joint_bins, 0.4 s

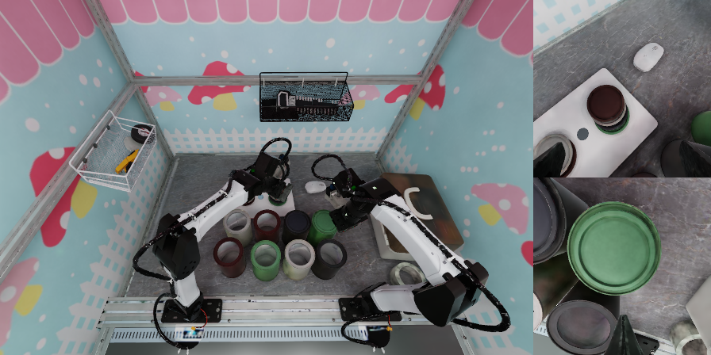R joints 25 78 79 -82 0 1, 224 -201 195, 13 6 -99, 39 -92 0, 0. L joints -38 102 92 -35 -1 0, 394 2 204, 55 -41 -73, -61 -79 -1, 99. Camera -115 47 878, 63 0 -78, -1 -100 0

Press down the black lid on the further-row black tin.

154 159 154 130 128 128 0 147 141 120 159 129 127 255
